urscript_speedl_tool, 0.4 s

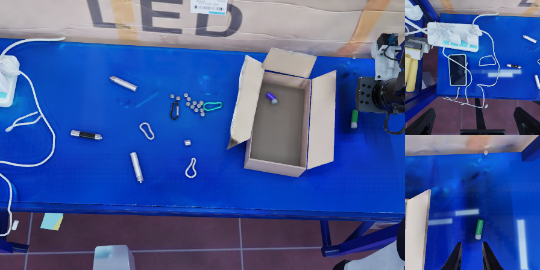R 401 751 399, 3 91 41, 100 -1 -5, 26. L -361 558 264, -2 90 44, 100 0 3, 95. Camera 853, 7 92 38, 100 -8 0

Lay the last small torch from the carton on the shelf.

speedl(in_tool([0.023, -0.113, 0.007, 0.18, 0.03, -0.40]), a=5) # right
rq_move(186) # right
speedl(in_tool([0.000, 0.000, 0.000, 0.00, 0.00, 0.00]), a=5) # left
rq_move(0) # left
